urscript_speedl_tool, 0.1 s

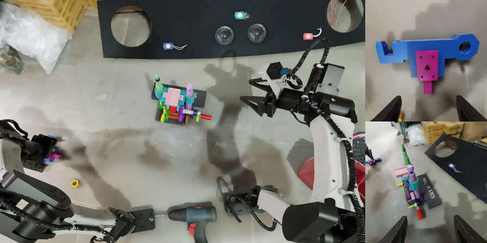R 195 551 275, -79 41 45, 52 6 85, 61. L -493 764 118, -10 99 5, 29 -2 96, 72. Camera 829, 0 95 31, 100 0 0

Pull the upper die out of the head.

speedl(in_tool([0.000, 0.000, 0.000, 0.01, 0.03, 0.01]), a=5) # right
rq_move(87) # right
speedl(in_tool([-0.008, -0.001, 0.001, 0.00, -0.03, -0.03]), a=5) # left
rq_move(58) # left
